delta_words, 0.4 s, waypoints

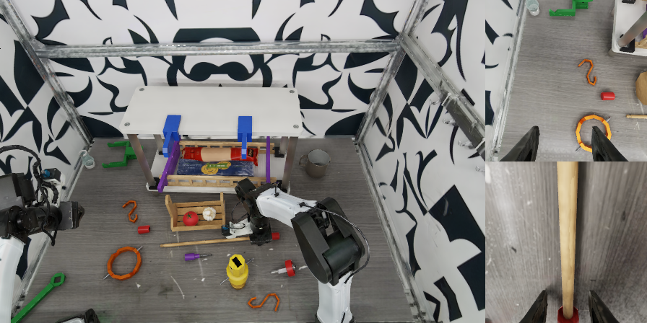R 46 872 401, 1 100 3, -8 -3 100, 42. L -456 665 374, -6 81 58, 99 0 10, 52. Camera 889, 0 77 63, 100 1 0

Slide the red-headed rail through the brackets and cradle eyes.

R right 2 down 6 near 2 tipnear 1 tipright 1 close 1 L right 1 up 1 tipaway 0 open 1
